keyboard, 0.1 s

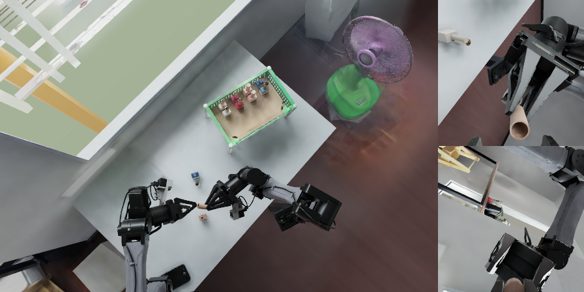R -37 1090 -22, -78 -10 -62, 37 -87 -33, 17. L -100 1067 -24, 84 49 22, 45 -86 23, 48. Camera 1322, 0 99 17, 100 0 0

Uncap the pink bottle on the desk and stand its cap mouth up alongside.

R> x17
